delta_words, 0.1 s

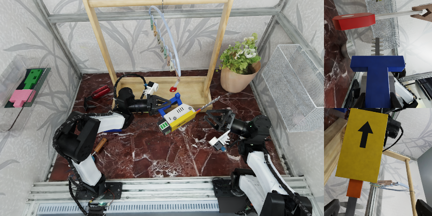R 170 615 379, -90 -4 43, -12 -94 -32, 92. L 8 639 454, 100 -1 3, 0 -98 -20, 26. Camera 867, -2 83 56, 100 3 0

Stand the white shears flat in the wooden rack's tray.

R down 22 near 3 tipnear 8 ccw 1 close 1 L right 1 up 6 near 4 tipaway 1 cw 1 close 26
